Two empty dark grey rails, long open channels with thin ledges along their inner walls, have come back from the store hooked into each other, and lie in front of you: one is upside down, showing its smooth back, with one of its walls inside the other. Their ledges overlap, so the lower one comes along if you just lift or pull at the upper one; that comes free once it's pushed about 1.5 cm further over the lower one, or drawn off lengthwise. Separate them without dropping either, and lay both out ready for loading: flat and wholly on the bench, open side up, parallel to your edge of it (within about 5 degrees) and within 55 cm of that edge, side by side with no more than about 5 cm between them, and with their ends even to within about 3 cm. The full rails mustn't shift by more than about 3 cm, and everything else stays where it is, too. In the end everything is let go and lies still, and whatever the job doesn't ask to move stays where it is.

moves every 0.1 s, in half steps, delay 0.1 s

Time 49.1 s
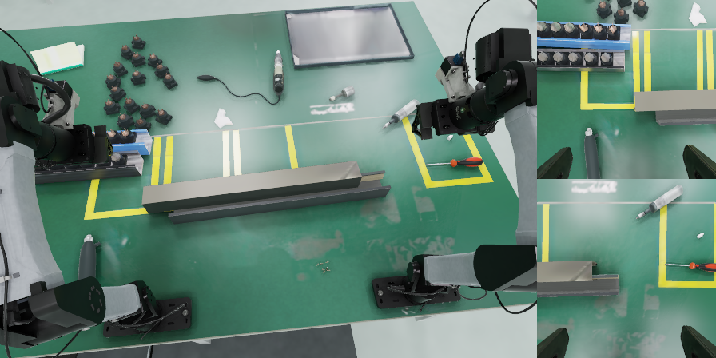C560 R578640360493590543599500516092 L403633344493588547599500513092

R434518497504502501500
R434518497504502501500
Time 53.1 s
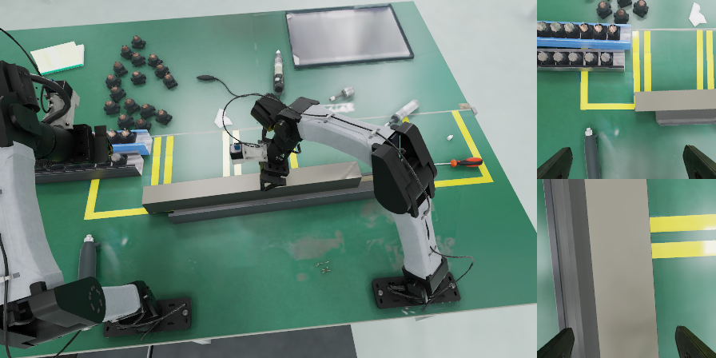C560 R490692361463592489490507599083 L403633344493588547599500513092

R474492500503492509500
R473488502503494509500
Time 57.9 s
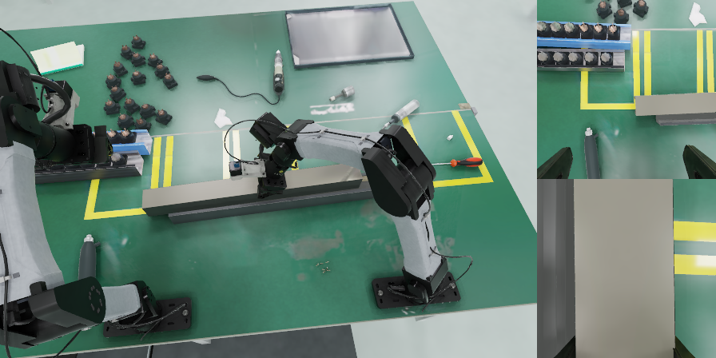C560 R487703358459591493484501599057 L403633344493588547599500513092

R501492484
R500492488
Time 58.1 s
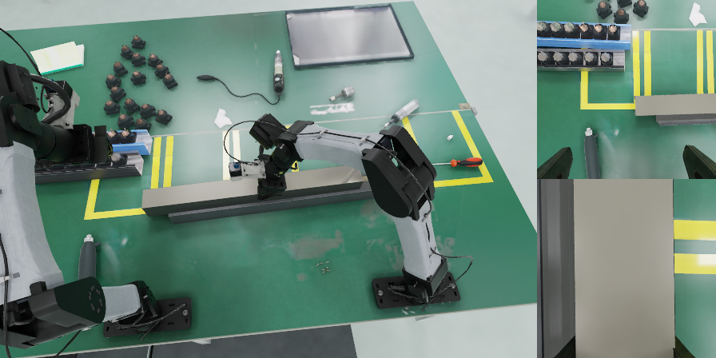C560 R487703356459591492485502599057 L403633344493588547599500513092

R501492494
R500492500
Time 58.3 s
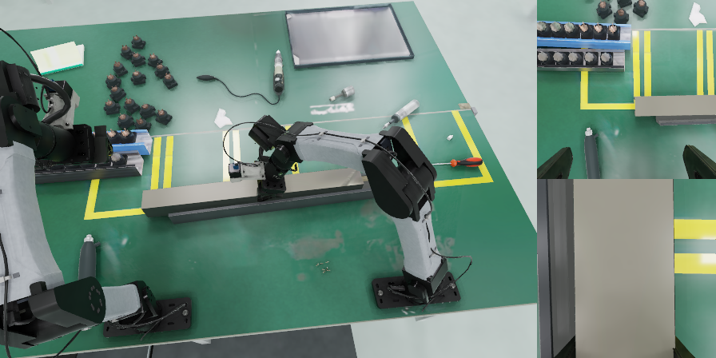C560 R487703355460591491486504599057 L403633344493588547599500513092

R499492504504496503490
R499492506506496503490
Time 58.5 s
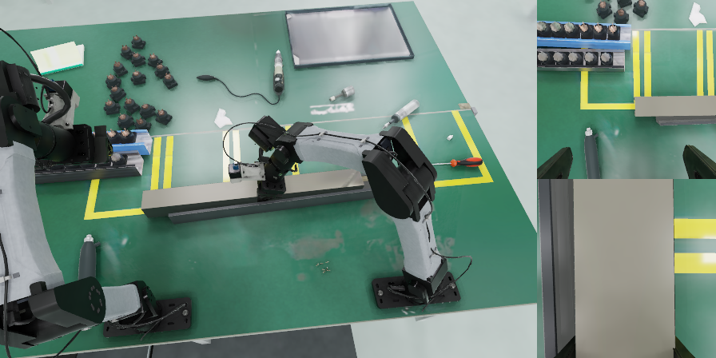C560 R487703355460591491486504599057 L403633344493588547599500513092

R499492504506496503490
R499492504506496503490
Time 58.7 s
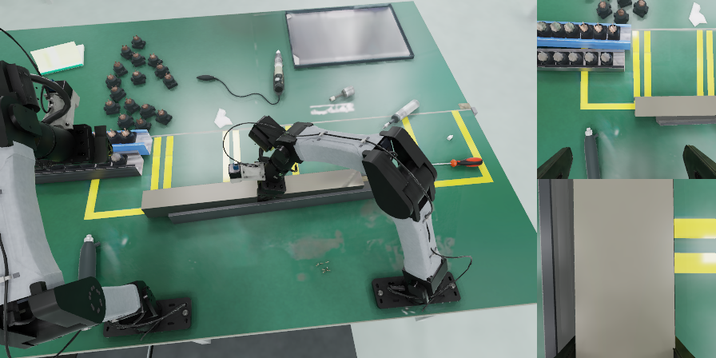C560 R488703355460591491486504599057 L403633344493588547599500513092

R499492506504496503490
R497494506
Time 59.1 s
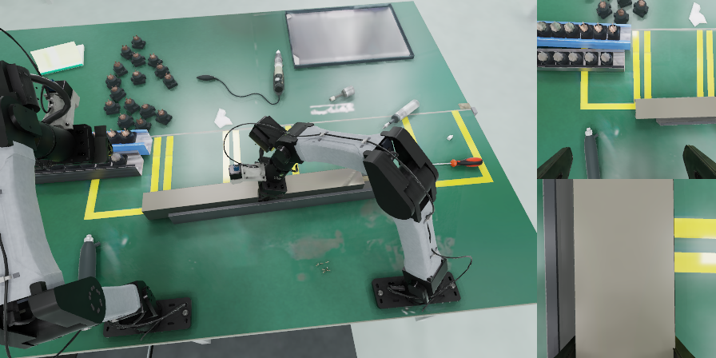C560 R488703355460591491484503599057 L403633344493588547599500513092

R497494506
R497494506
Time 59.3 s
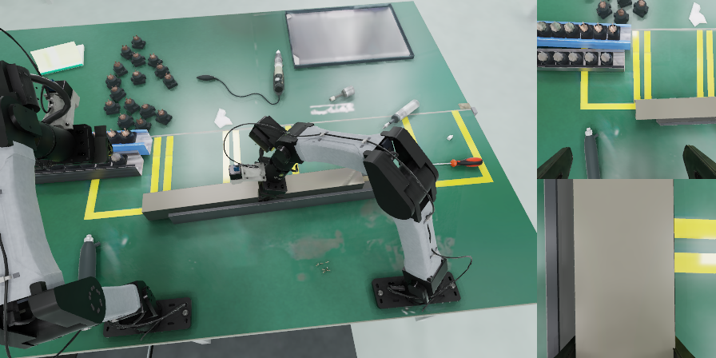C560 R488703355460591491484503599057 L403633344493588547599500513092

R497494506
R497494506
R497494506
R497494504
R495494503
R495494503
R490486510501502504490
R487476518505500505490
R483456517505500507490
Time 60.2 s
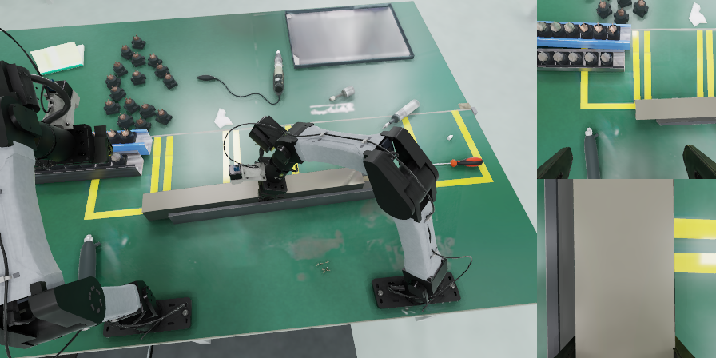C560 R488702354461592491484503599057 L403633344493588547599500513092

R481442517507500509490
R477420518506500511490
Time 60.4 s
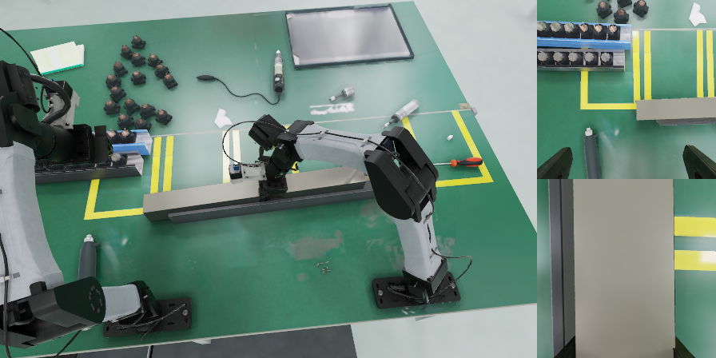C560 R489701355462592491484503599057 L403633344493588547599500513092

R475402518508500514490
R480388513504500511490
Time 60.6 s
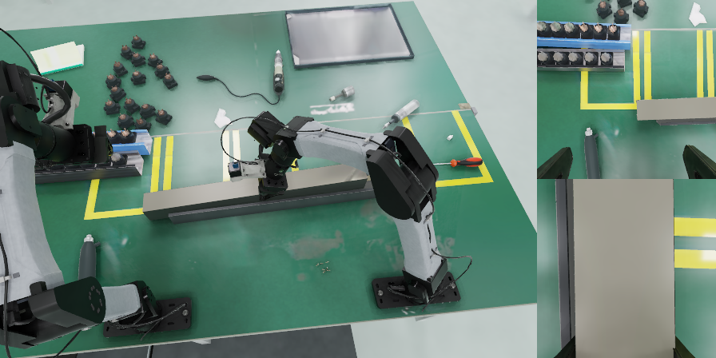C560 R489697355464593490484504599057 L403633344493588547599500513092

R487384504503500509490
R487408504504500511490
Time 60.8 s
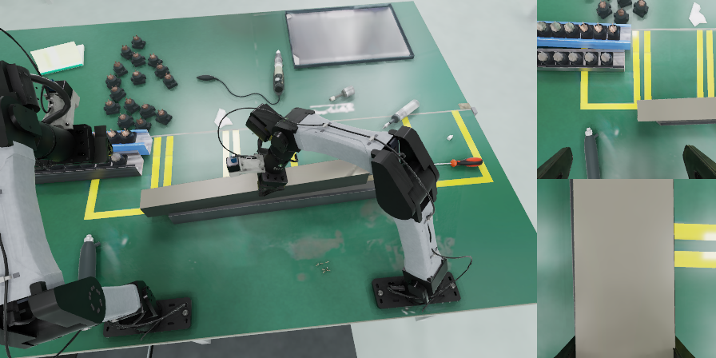C560 R490690354466593489484506598057 L403633344493588547599500513092

R482436509506500515490
R482460509504500513490
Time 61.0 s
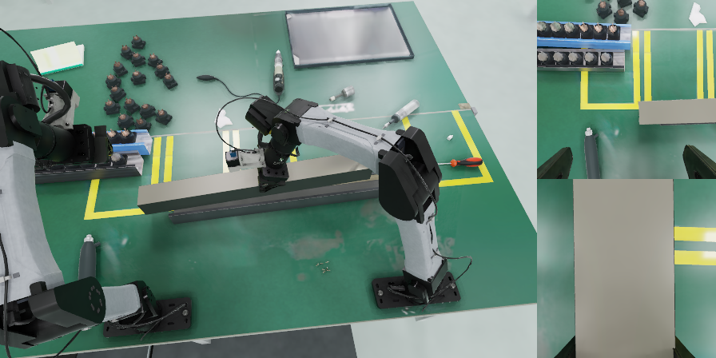C560 R489686355464593490484504599057 L403633344493588547599500513092

R485470506502500511490
R485472506502502511490
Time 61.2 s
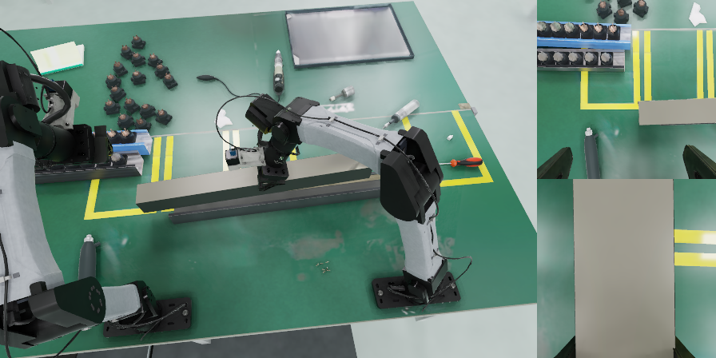C560 R489686355465593490484505599057 L403633344493588547599500513092

R483470507502502511490
R485472506502502511490
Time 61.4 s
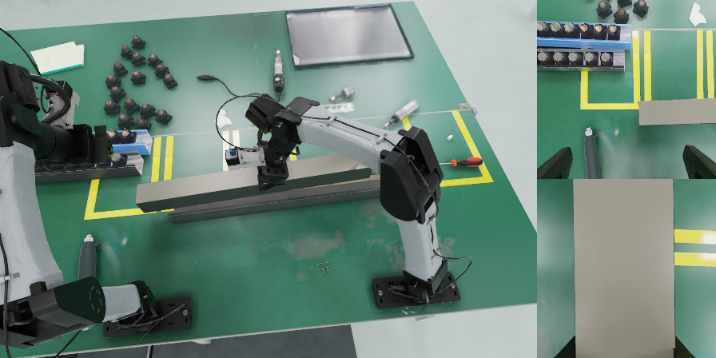C560 R489685355464593490484504599057 L403633344493588547599500513092

R487476504502500511490
R492486501501500506490
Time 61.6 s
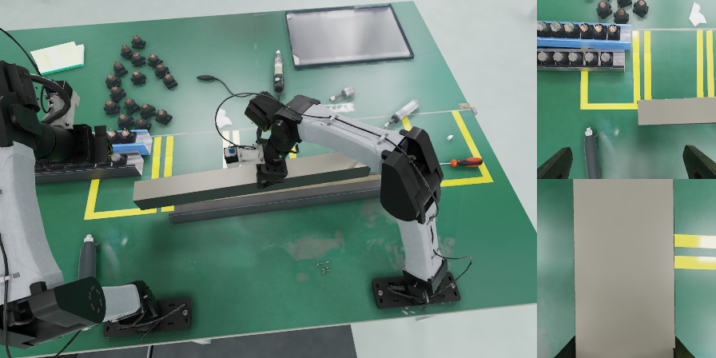C560 R488683355462592491483503599057 L403633344493588547599500513092

R494492501
R496498501
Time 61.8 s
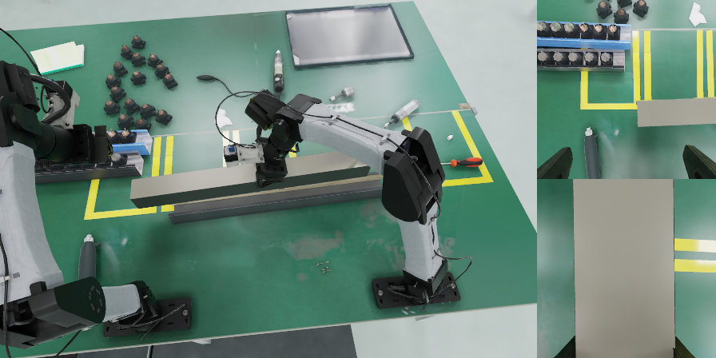C560 R487682355461592491483502599057 L403633344493588547599500513092

hold
hold
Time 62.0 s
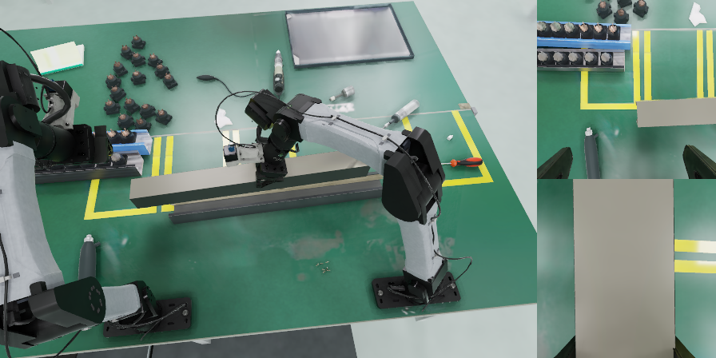C560 R487682355460591491483502599057 L403633344493588547599500513092

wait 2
R500488500502500500490 L504502513503498496500
R502474500504498501490 L508506526507498493500
R502468500514490502490 L515512553513496484500
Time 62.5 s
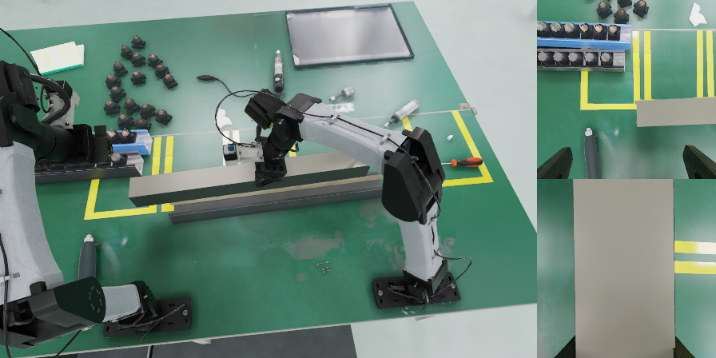C560 R487681356460591492483501599057 L402632345493587549599500514092

R506466501524484504490 L529524570517496474500
R508474499526482502490 L536526565513496472500
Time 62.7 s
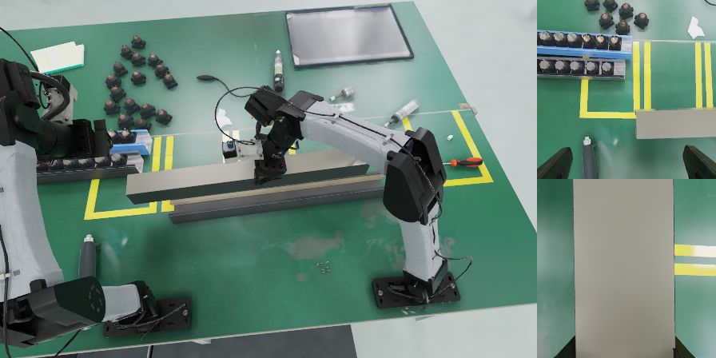C560 R486677357457590495482497598057 L402633351494584554599497516092

R512486500530478501490 L544528562512498468500
R519508493529476497490 L549524567514498464500
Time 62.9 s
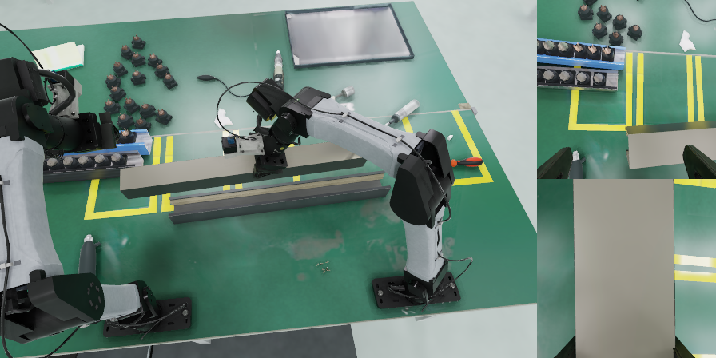C560 R485671358452588502479487597057 L404635356499582557598490517092

R520526491526476492490 L548524563512498466500
R520528489526476492490 L557528560510500463500
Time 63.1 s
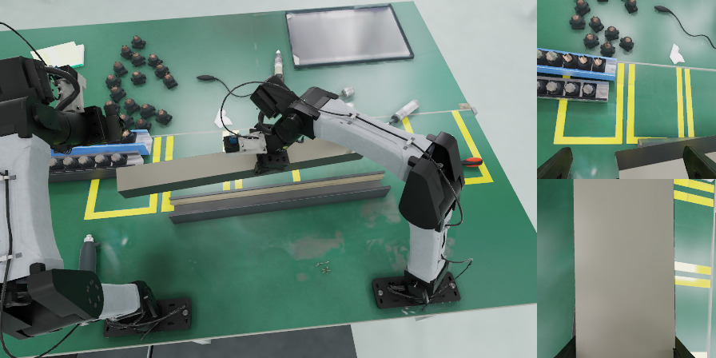C560 R486670359450586506475479594057 L407637362504579562597482517092

R520524491531474495490 L562528565513500460500
R520520489527476495490 L556526552508502463500
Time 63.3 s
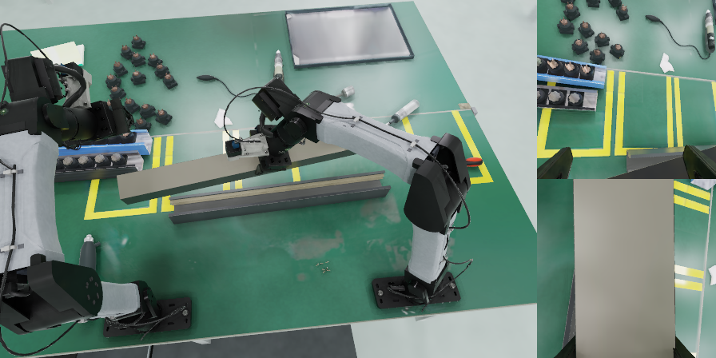C560 R486670359447584510469470590057 L411638369511574567595472516092

R520516489529476497490 L561530549505504458500
R517518493533474500490 L568528554507504457500
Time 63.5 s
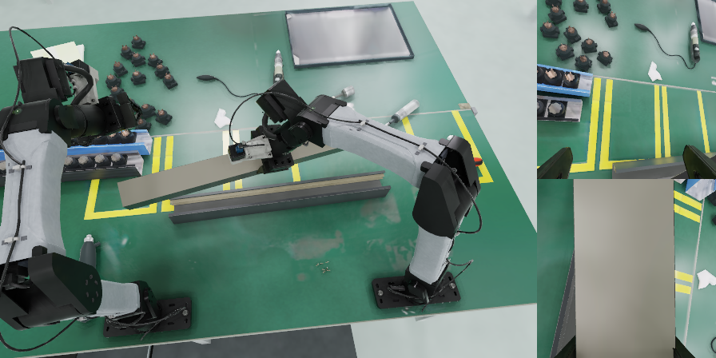C560 R487668360445583513466464587057 L413640373515571569593466515092

R517524493527478497490 L564524543506506463500
R520526491527476497490 L569530536503508460500
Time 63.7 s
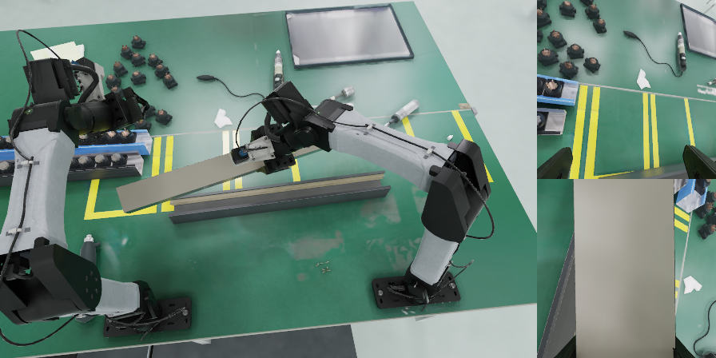C560 R487667360441579516463455581057 L417641377522567571589457513092

R519524495530476501490 L574528539504508456500
R519526495525480498490 L564526529500508464500
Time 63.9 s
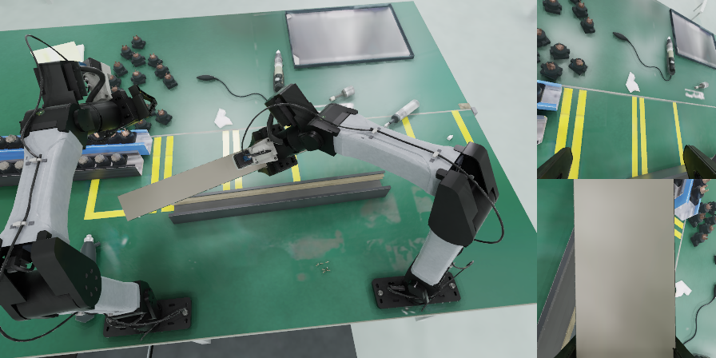C560 R486666360438576520460447575057 L421642382528561574586449510092

R521524494524478500490 L573532523497510459500
R519524497527474507490 L579530526502512456500
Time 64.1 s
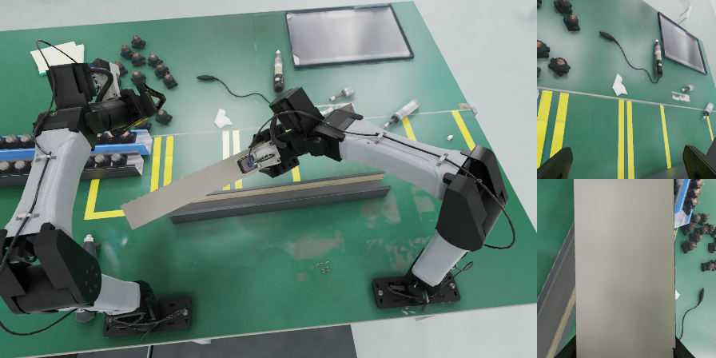C560 R487665360435573522457441569057 L425644384534558574581442508092

R522524500531472511490 L594532522499518449500
R526524500532470514490 L599542515493522446500
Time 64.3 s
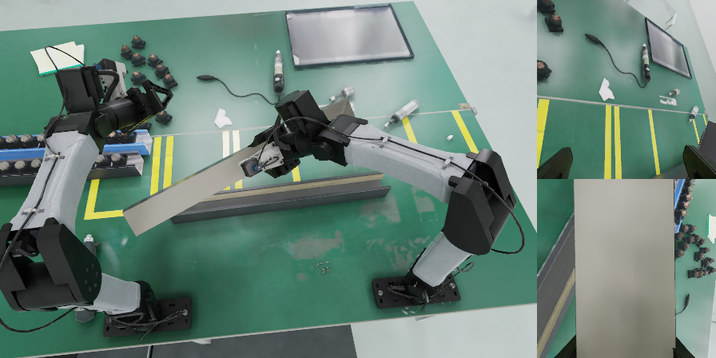C560 R487664361429566524458432560057 L431645388542550576575434503092

R524526500530468513490 L601540503489524445500
R523528498530466515490 L603538493487526445500
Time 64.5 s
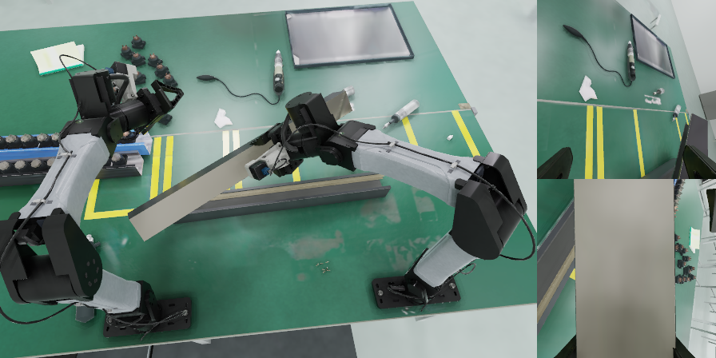C560 R488663362423558525459424550057 L438648390551543574566425498092

R521530496528466517490 L601536481485528447500
R520530491525466519490 L600538473483530448500
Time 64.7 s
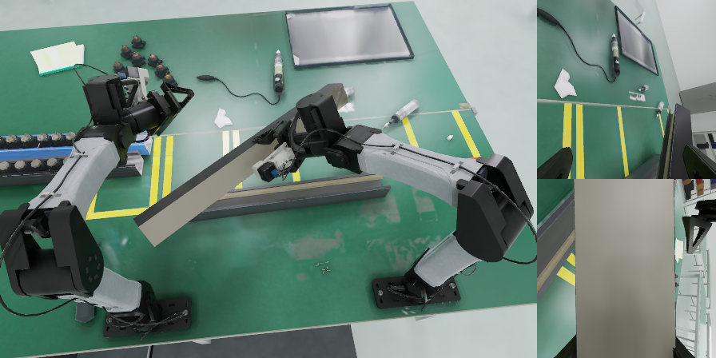C560 R489662364417550524461416539057 L445650390560536571556417494092

R520530489523466520490 L598540462480534452500
R518530489523466522490 L595540453478536454500
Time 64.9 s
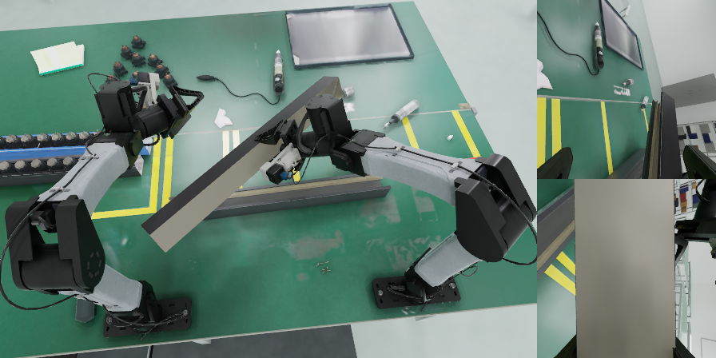C560 R490661365411541522466410528057 L452652389569529567546411491092

R518534489520464524490 L591540443475538457500
R518544491516464523490 L588540434472540461500
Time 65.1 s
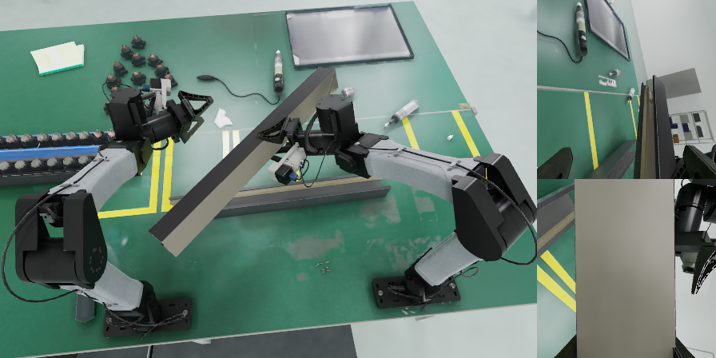C560 R490656366406528518474405516057 L459654387577522560535407489092

R512562488502474511490 L564532446474532471500
R512580488495476507490 L557530441476532476500
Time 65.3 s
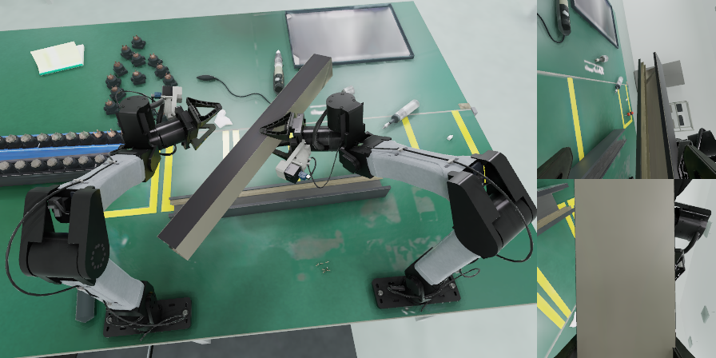C560 R491654366403519512482402506057 L465657383583518552526404492092

R514576492498474512490 L558528435478534476500
R514572498495480507490 L551526442481530481500
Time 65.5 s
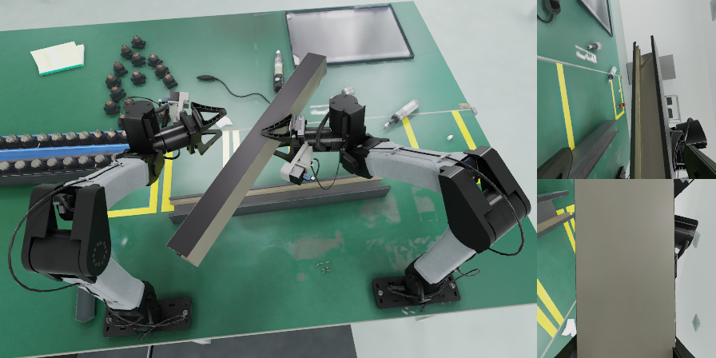C560 R491654366401511506488401498057 L468657379587514547520402491092

R516578499487484504490 L547532439477530482500
R513574498485486506490 L538526442480528484500
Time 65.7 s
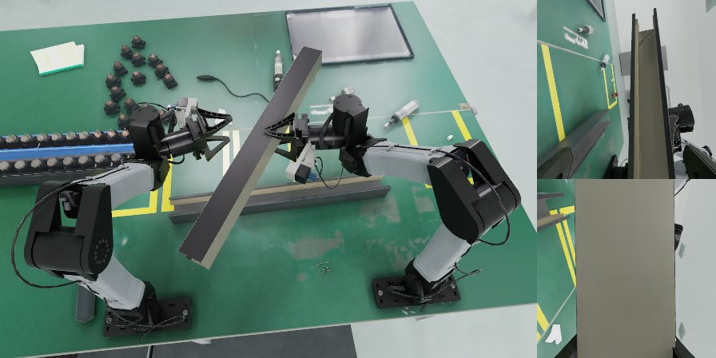C560 R492654366400507501493400494057 L471659376590511541515401494092

R512572500485488506490 L538526442480528486500
R513578504478492500490 L536526445482526489500
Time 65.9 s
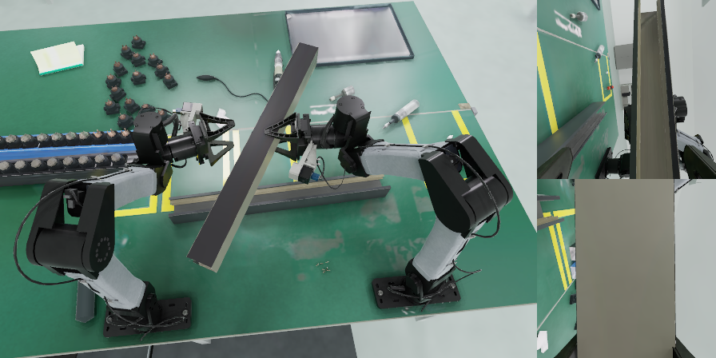C560 R492653366400501495500401489057 L474660372593509535511401496092

R510578504475498494490 L525520460485520493500
R511574508475500492490 L520520465485518495495
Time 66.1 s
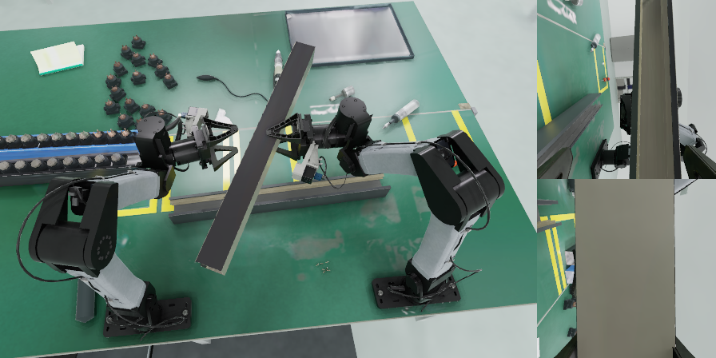C560 R493654366400499491502401490057 L476661369595507531508400498092

R510568512479504494490 L518516467489516496495
R511566518481506495490 L518518467490516496500
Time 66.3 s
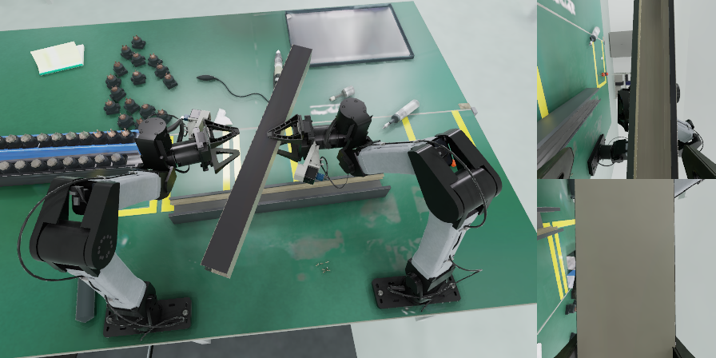C560 R493654365401498488503401489057 L476661368596507529507400500088

R511568520479506494490 L518518467490514496500
R508566522479508494490 L518518469492514497500
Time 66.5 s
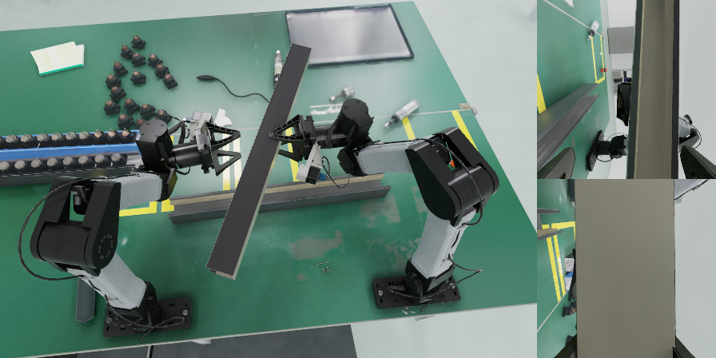C560 R494655365401497486504401489057 L477662366596506526506400501088

R508564522479508494490 L518518469492514497500
R506560523479508494490 L517516470490514496500
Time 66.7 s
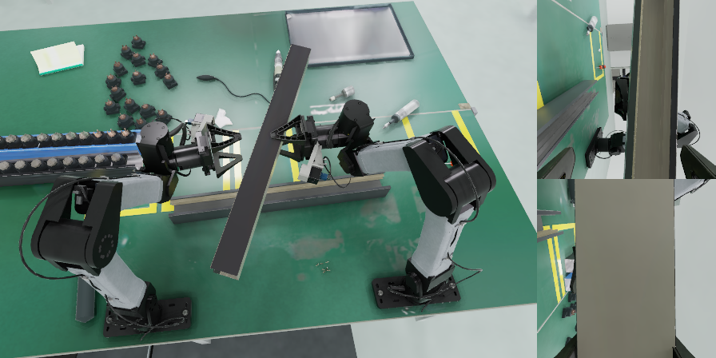C560 R495655365401497485505401489057 L478662365597505524505400501088

R504558523479510494490 L512514476492510499500
R502556523479512494490 L511514482492508499500
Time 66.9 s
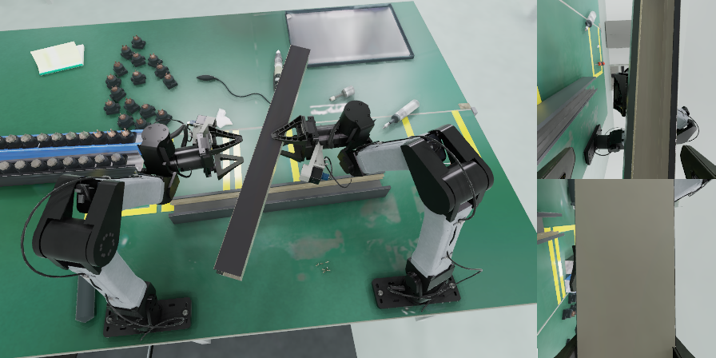C560 R495656365401496484505401490057 L479662364597505523505400502088

R500552522481514495490 L509512485496506499500
R500552524481514493490 L509510485496506499500
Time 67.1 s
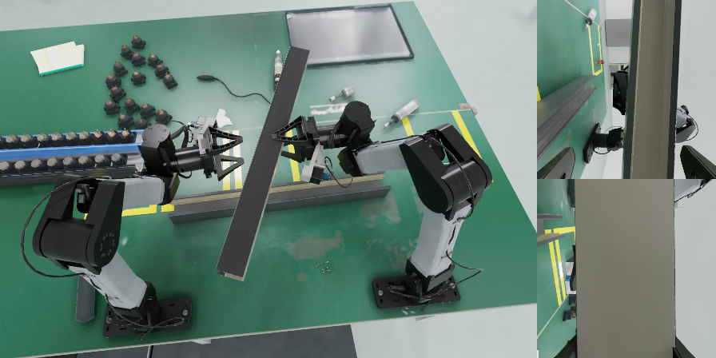C560 R495656365402496483506401490057 L479662364597505523504400502088

R500554524481514493490 L509512485496506499500
R500548522483514493490 L508510487496506499500
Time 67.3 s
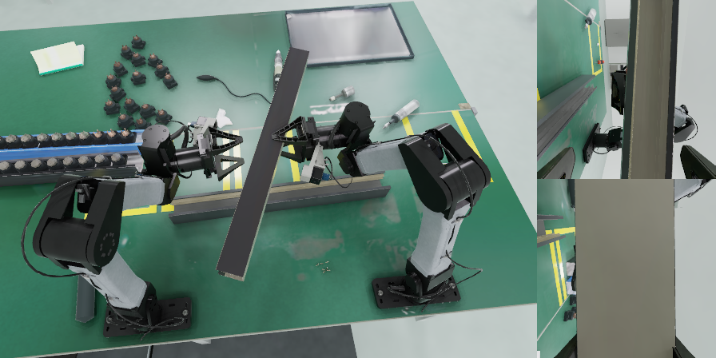C560 R495658366401497484505400492057 L479663363597505522504400503088

R501534518487512496490 L506510489496506499500
R502520511492510497490 L503506494
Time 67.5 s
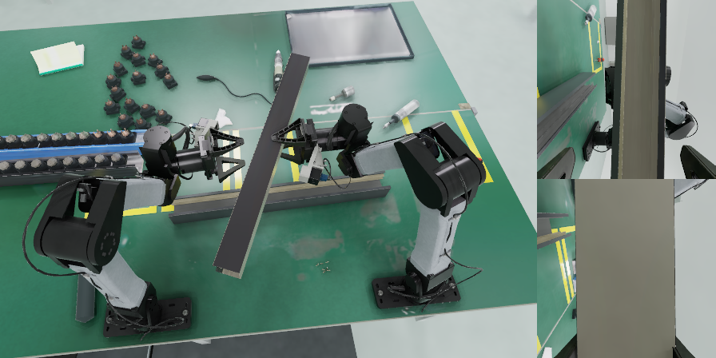C560 R495662367401498487503400496057 L479664363598505521504400504088

R501510504496506499490 L503502496
R500504500
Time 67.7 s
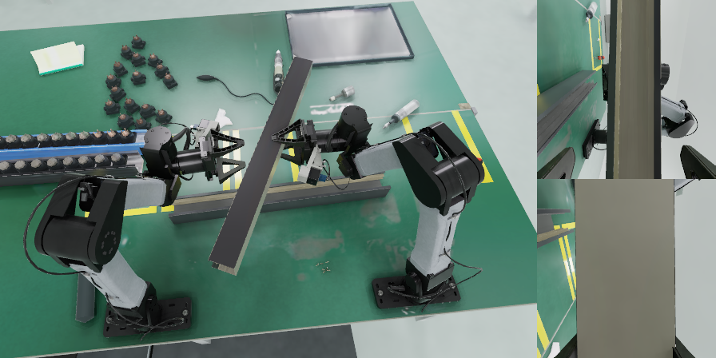C560 R495663368401498490502400498057 L480664362598505520504400505088

hold
R501498496
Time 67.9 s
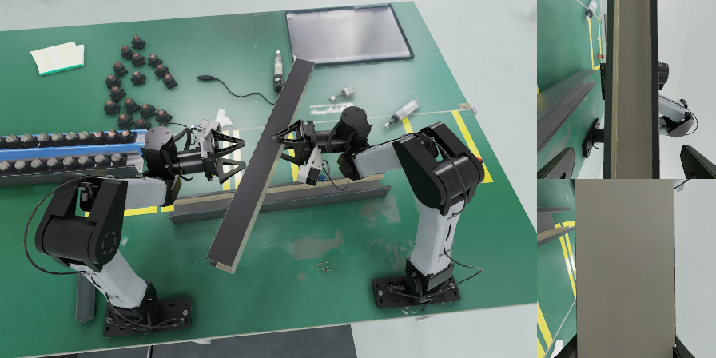C560 R495663369400498491502400499057 L480664362598505519504400505088

R501498496
R501500496
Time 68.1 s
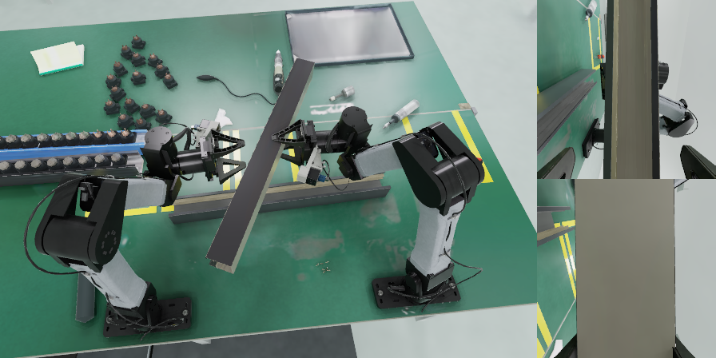C560 R495663369400498491502400498057 L480664362598505519504400504088

R501500496 L510498500502500500500
R501500496 L521494497502502498500
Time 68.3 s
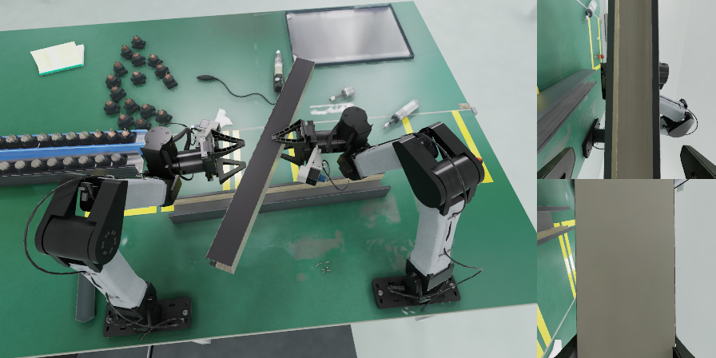C560 R495663369400498491503400498057 L480664362598505519504400504088

L536494502
L541496509
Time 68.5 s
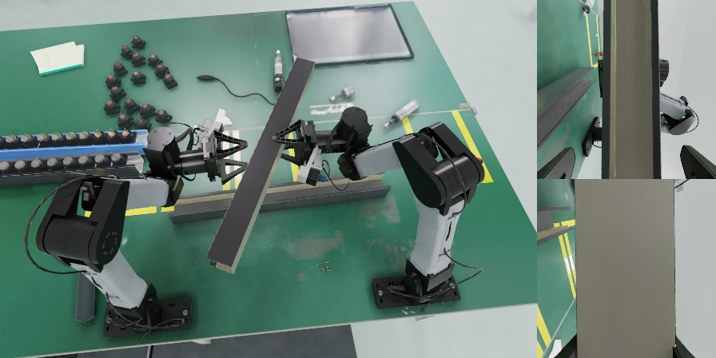C560 R495663368400498491503400498057 L484664360599504515504400504088

L534496516500494500500
L528488525504490499500
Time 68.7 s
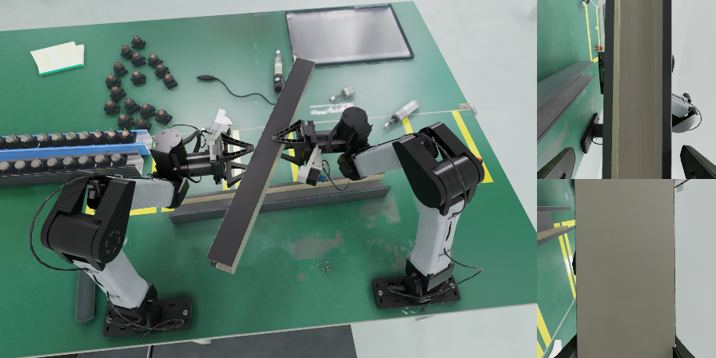C560 R495663368400498490503400498057 L487665359599505514504400506088

L523482530506490499500
L521482530506492499500
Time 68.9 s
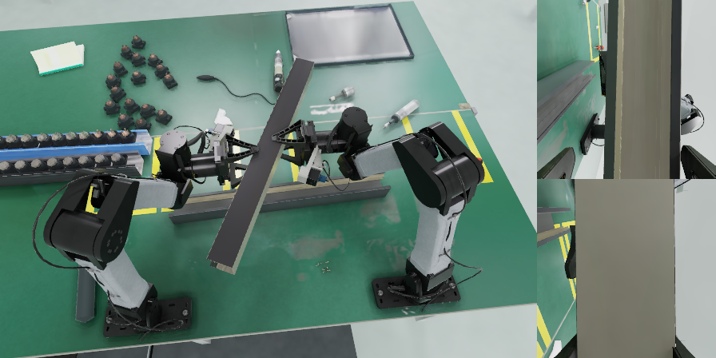C560 R495663368401498490502400498057 L489665359599505515504400505088

L520482528506492499500
L518484525504492499500
